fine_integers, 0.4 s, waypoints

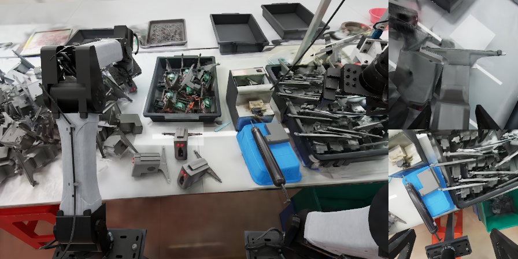R 238 -324 266, 28 -8 -96, -28 -96 0, 94. L 597 292 73, 52 30 -80, 63 -77 12, 56. Camera -73 -6 569, 63 2 -78, 2 -100 -1
23799,-32406,26632,30372,-4258,4469,9401,59690,29220,7343,-27022,-10277,-9451,5584

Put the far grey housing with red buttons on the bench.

24183,-32387,26532,30358,-4087,4486,9460,59649,29248,7406,-26992,-10297,-9446,5514
